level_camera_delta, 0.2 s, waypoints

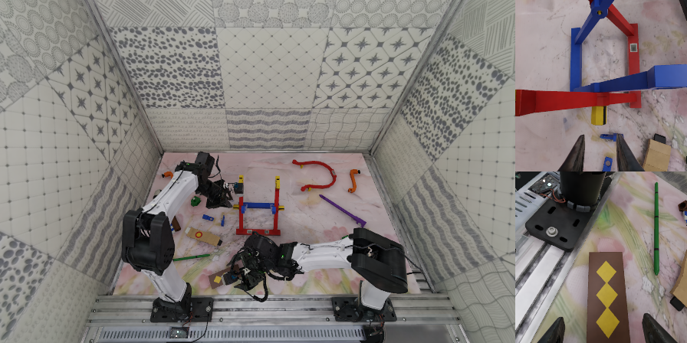R -78 820 212, -74 67 -10, -38 -29 88, 71. L -107 734 452, 52 85 7, -4 11 -99, 30. Camera 881, 0 77 64, 100 0 0

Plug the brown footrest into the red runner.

R501501505501502499501 L500500500500499500501
